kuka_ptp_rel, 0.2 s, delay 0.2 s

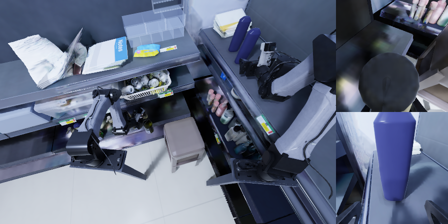R joints -10 119 43 66 -20 -4, 498 -335 607, 97 17 -16, 17 -99 -1, 91. L joints 8 194 74 78 41 27, 353 245 195, 61 -60 -52, -66 -75 8, 36. Camera -84 -1 1078, 49 8 -87, 8 -100 -5

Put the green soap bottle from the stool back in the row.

R: GRIP(92.0)
L: PTP_REL {A1 0.04, A2 0.08, A3 0.12, A4 0.25, A5 0.14, A6 -0.15}
L: GRIP(0.0)
